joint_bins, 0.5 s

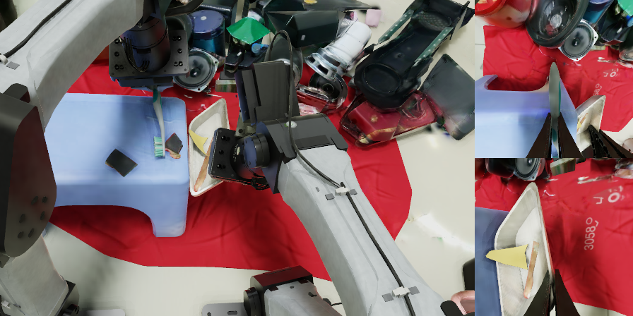R joints 11 55 40 -48 -5 20, 222 -100 110, 42 16 -90, -9 -97 -22, 7. L joints -24 96 88 -69 0 -26, 322 10 173, 21 -9 -97, 2 -99 10, 10. Camera -117 -3 711, 50 -15 -85, -8 -99 13

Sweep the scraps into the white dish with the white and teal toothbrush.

128 128 128 128 128 128 0 124 135 158 108 123 121 0
